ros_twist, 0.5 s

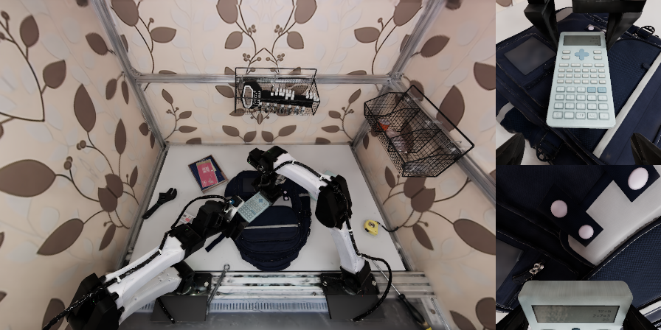R 312 -5 113, -7 6 -100, -75 -66 2, 78. L 212 109 142, 56 -59 -58, -73 -68 -1, 93. Camera -140 68 880, 64 0 -77, 0 -100 0

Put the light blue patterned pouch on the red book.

right_twist: {linear: {x: 0.000, y: 0.000, z: 0.000}, angular: {x: 0.00, y: 0.00, z: 0.00}}
right_gripper: {position: 0.062}
left_twist: {linear: {x: 0.000, y: -0.001, z: -0.001}, angular: {x: 0.00, y: 0.02, z: -0.01}}
left_gripper: {position: 0.093}
